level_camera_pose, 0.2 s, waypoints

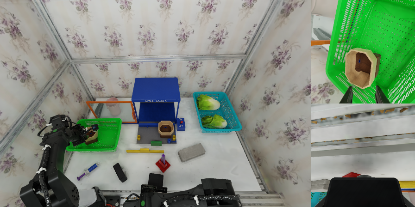R -26 790 121, 6 86 51, -99 0 12, 76. L -430 693 379, 1 85 53, 37 49 -79, 33. Camera 860, -2 75 66, 100 3 0
R494697280506586551401500512076 L393673345501585553537549421033

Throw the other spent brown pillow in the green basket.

R494697280506586551401500512066 L402672345503587548537544418034
